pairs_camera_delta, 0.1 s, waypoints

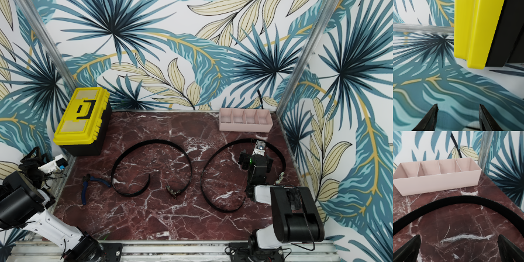R 272 108 930, 26 -47 84, 96 21 -18, 93. L -651 91 838, -23 -78 59, 3 60 80, 49. Camera 894, 2 -62 -79

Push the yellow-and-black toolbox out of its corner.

R: position x=+0 y=+0 z=+0 | L: position x=+4 y=-24 z=+47 rotation rx=-2.7 ry=+3.6 rz=+4.8 grip=+1
